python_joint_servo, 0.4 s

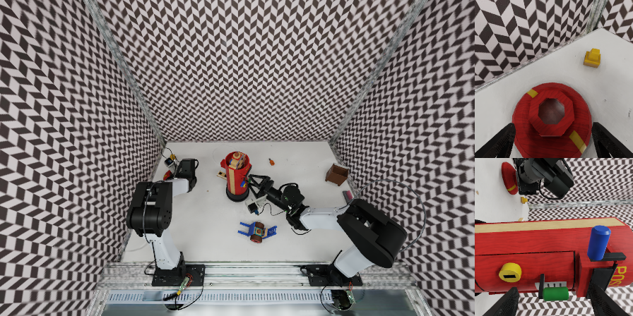R joints 39 97 33 65 -13 -90, 325 12 180, 61 79 0, 0 0 100, 71. L joints -2 108 55 10 -43 -35, 440 411 63, 53 67 -51, 79 -61 2, 77. Camera -44 66 797, 63 1 -78, 0 -100 -1
right.servo_j([0.682, 1.701, 0.574, 1.134, -0.224, -1.576])
right.gripper.move(0.071)
left.servo_j([-0.031, 1.893, 0.962, 0.170, -0.756, -0.609])
left.gripper.move(0.077)

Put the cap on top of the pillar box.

right.gripper.move(0.072)
left.servo_j([-0.001, 1.940, 0.977, 0.218, -0.741, -0.573])
left.gripper.move(0.078)
